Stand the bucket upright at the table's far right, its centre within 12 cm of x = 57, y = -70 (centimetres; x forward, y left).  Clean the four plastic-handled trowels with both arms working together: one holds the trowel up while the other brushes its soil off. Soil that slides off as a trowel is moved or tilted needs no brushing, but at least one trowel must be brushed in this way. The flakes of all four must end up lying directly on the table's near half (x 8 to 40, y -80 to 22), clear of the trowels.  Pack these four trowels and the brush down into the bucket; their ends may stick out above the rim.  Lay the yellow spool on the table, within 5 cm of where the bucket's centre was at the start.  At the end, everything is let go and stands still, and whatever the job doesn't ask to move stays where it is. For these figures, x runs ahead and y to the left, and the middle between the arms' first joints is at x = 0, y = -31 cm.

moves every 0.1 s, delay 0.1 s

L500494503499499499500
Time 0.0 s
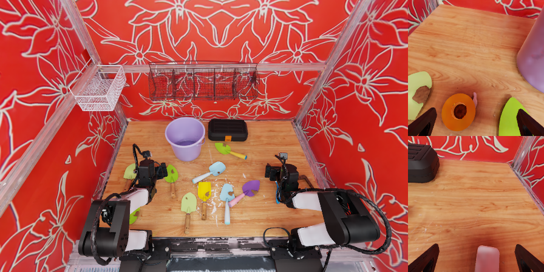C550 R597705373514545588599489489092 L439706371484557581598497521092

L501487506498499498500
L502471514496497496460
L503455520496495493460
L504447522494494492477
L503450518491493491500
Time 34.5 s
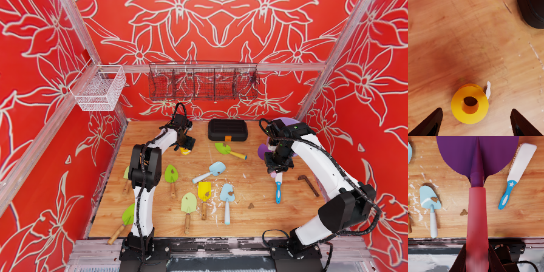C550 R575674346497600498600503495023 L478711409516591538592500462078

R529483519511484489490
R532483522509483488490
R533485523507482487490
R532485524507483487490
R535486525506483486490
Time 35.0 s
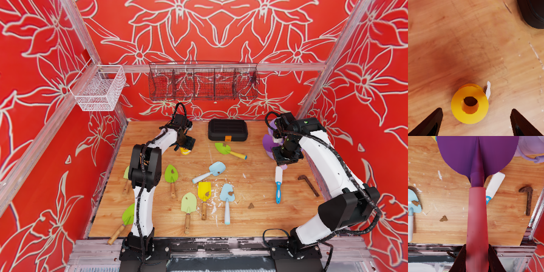C550 R586668353508599508599491512023 L478711409516591538592500462078

R537487525504482485490
R536486526504483486490
R538486526502482485490
R538486526501481484490
R537486525501482485490
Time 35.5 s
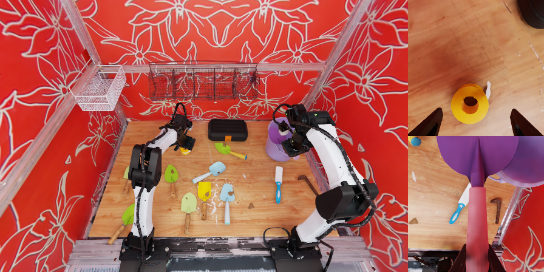C550 R599663361520597514593477529023 L478711409516591538592500462078

R538487525499482484490
R539486526498482483490
R535487524498483484490
R536490523496482483490
R538492524494481482490
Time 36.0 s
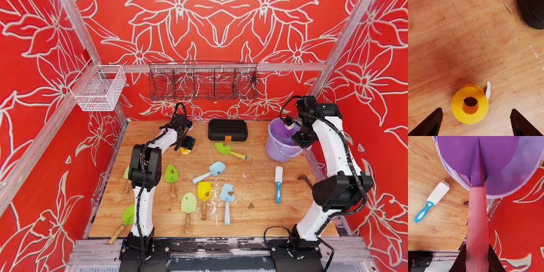C550 R613659370533593516581463547023 L478711409516591538592500462078

R530493521496485486490
R528497522494485485490
R527500524492483483490
R527504531491481482490
R527508534489480481490
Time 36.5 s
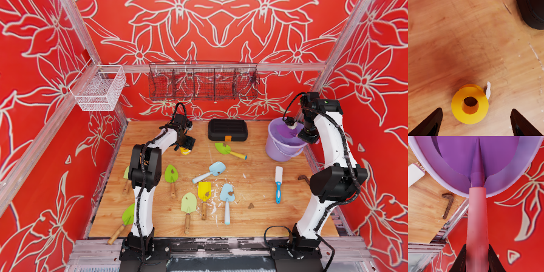C550 R623660376544589514563458565023 L478711409516591538592500462078

R523514537489480481490
R519516540489479480490
R513520540491481482490
R508523541492482483490
R504520535494485486490
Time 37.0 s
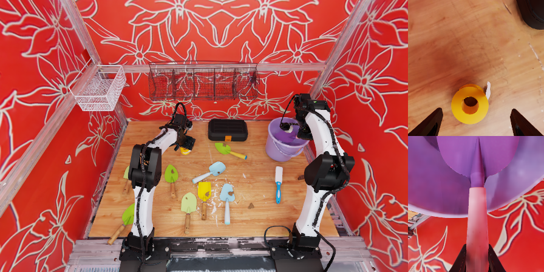C550 R630669388557582511538462584023 L478711409516591538592500462078

R501522532495486488490
R501523527495489490490
R501523523496491491490
R501522520497492492490
R500519516498494493490
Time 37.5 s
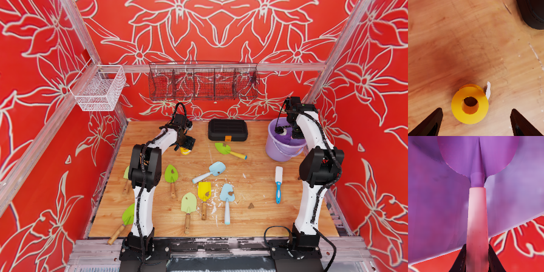C550 R630678397562577514522466592023 L478711409516591538592500462078

R500515514499495493490
R500511512499496494490
R500511510499497495490
R499511509499497495490
R499512508499497495490
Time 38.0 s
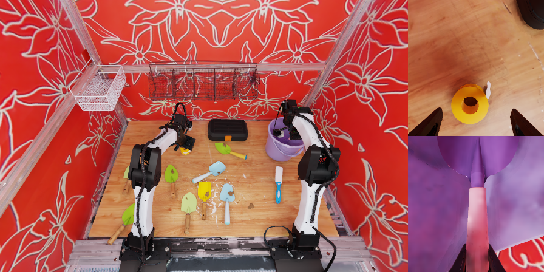C550 R630683400564575515516468593023 L478711409516591538592500462078

R499512507499497495490
R499510506499498496490
R500509506499499496490
R500508505500499496490
R500506505500499496519
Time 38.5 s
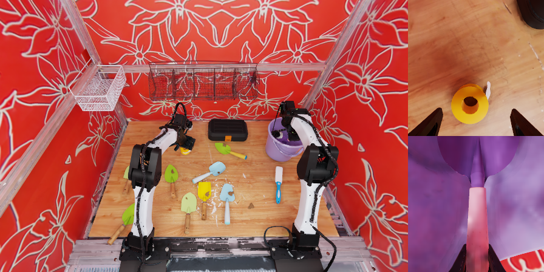C550 R630685401565575515514469594023 L478711409516591538592500462078

R500504504501499496519
R500503504500499496517
R499503503500499497500
R499503502500499497500
R499503502500499497500
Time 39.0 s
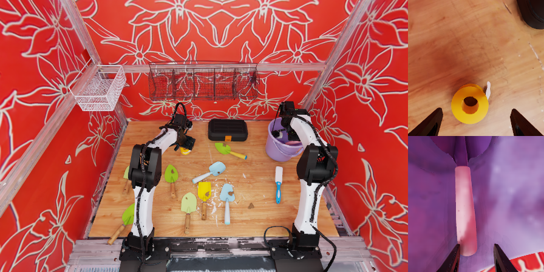C550 R630686402565574516514468594041 L478711409516591538592500462078

R499504501
R500502501
hold
hold
hold
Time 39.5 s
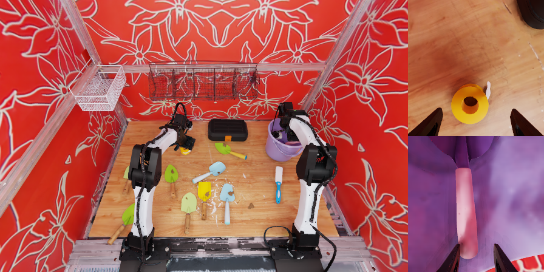C550 R630687403567572516512468594041 L478711409516591538592500462078

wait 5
R499497499
R499493498501501501500
R497477494503503504500
R495460491506505506500
R485447484511508510500
R476445475514511513500
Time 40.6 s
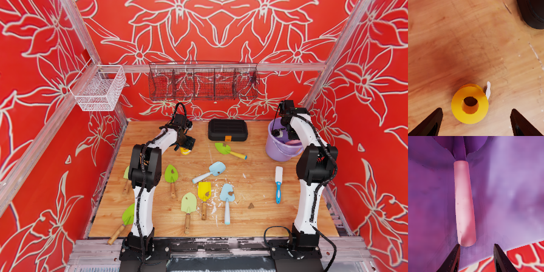C550 R629681402566573517514466593041 L478711409516591538592500462078

R467457466513512515500
R462464463514513515500
R464472465515514514500
R464484465514514515500
R464492466514515515500
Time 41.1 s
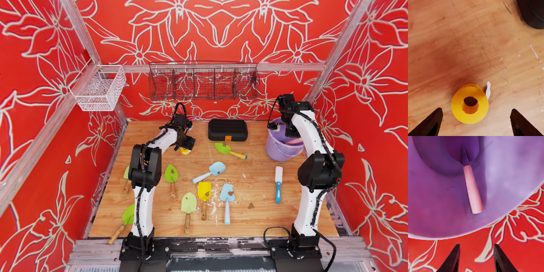C550 R617669393558579521529456585041 L478711409516591538592500462078

R464494468514514515500
R464495470516515515500
R464496472517515515500
R463498473518515515500
R474496483515512512500
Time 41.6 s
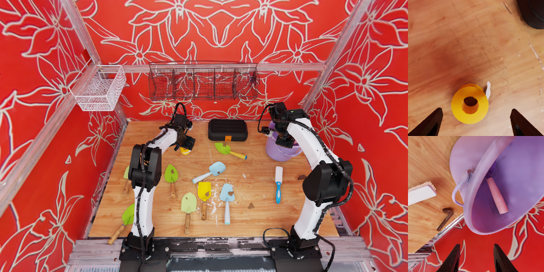C550 R603671380550583523545452576041 L478711409516591538592500462078

R475498484515512512500
R473500483515513513500
R468504477516514514500
R473499483514511513500
R474499484515512513500
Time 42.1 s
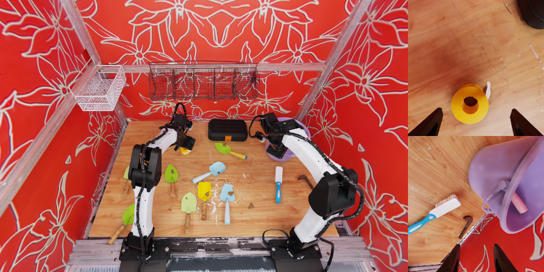C550 R591675371544585528556449565041 L478711409516591538592500462078

R473501483516513514500
R469506477516514515500
R474501483513511513500
R475500485514513514500
R473502485516514515500
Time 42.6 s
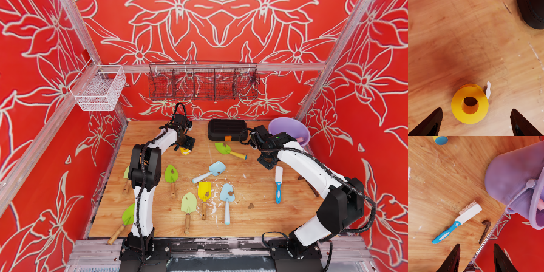C550 R581680363538586535567449554041 L478711409516591538592500462078

R470507478516514516500
R476502484513511513500
R478500487514513514500
R475502486515514515500
R471507479516515515500
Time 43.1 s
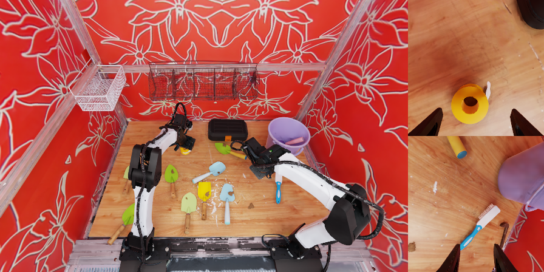C550 R570685355531586542577452542041 L478711409516591538592500462078

R468507477517515516500
R470506479518516517500
R472505481518517518500
R472505481519517519500
R471505481519517519500
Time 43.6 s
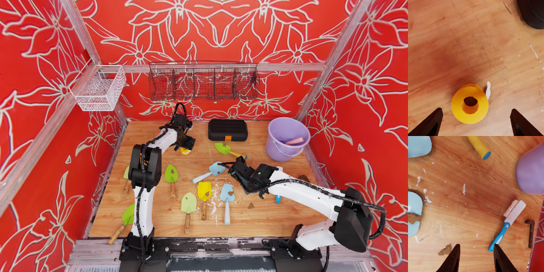C550 R557692343523583551586458529041 L478711409516591538592500462078

R472505482518517519500
R472506482518517520500
R473509482517517519500
R475511483516516518500
R475511482516516518500
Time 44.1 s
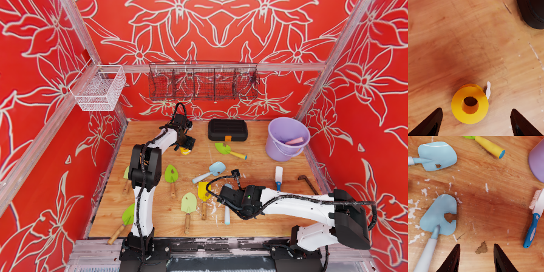C550 R545698332514577562595471514041 L478711409516591538592500462078

R476510484516516518500
R478508486515515517500
R485504491513513515500
R488501494512512514500
R489499496511510512500
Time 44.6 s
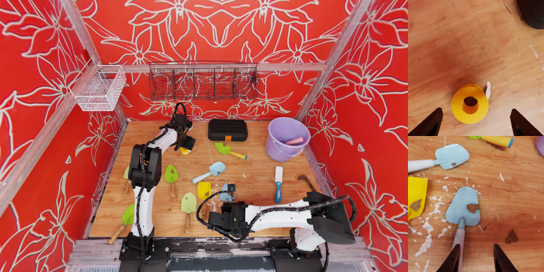C550 R536704323510570570599485501041 L478711409516591538592500462078

R490500497509508510500
R491498498508507509500
R491495499508506508500
R491495499507506507500
R491495499507505507500
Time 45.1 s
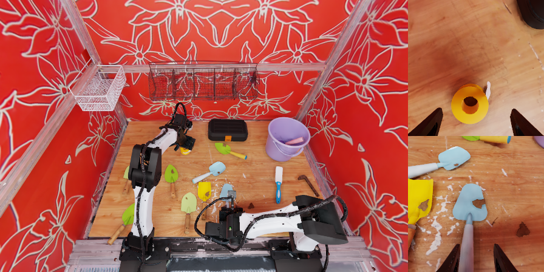C550 R533707320509566574600493494041 L478711409516591538592500462078

R491494499507505507500
R492494500506504506500
R493493502505504505500
R495492504504503504500
R496491504504503503500
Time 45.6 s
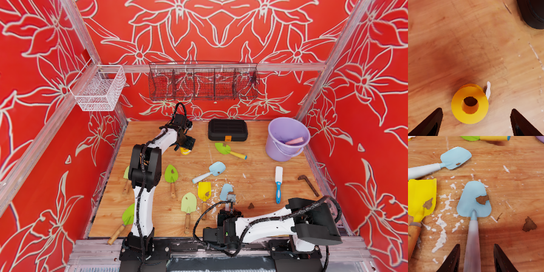C550 R531708318508564576600498492041 L478711409516591538592500462078

R496491504504502503500
R496491504504502502500
R497491504504502502500
R498492503503501501500
R501495502
